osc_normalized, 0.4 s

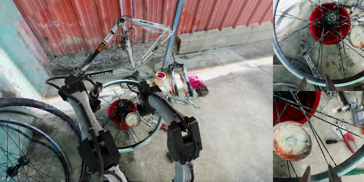R 379 36 246, 18 12 -98, 41 -91 -3, 27. L 347 296 357, 41 -10 -90, -36 -93 -6, 28. Camera -64 49 924, 68 4 -73, 3 -100 -3

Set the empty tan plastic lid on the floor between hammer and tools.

[0.035, 0.058, -0.098, -0.012, 0.025, 0.022, 0.44, -0.001, 0.002, 0.000, 0.000, 0.000, 0.000, 0.36]
